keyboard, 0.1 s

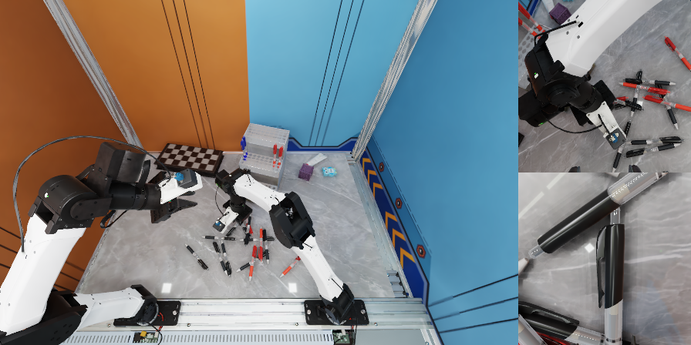R -87 835 446, -7 99 -11, -77 1 64, 29. L -170 473 314, 63 68 39, 26 29 -92, 28. Camera 878, 0 76 65, 100 0 0

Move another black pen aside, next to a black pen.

R> f3 s1
